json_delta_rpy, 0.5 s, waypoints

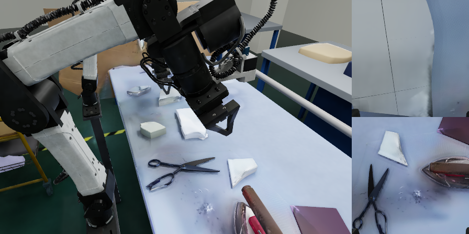R 283 -348 305, 48 -1 -88, -1 -100 1, 94. L 343 213 70, 10 -21 -97, -2 -98 20, 94. Camera 81 -664 570, 28 76 -59, 94 -34 0

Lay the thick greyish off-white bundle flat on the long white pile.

{"right": {"position": {"x": 0.0, "y": 0.1, "z": 0.1}}, "left": {"position": {"x": 22.7, "y": 12.9, "z": -0.2}, "rotation": {"roll": 11.9, "pitch": -8.6, "yaw": 6.0}}}
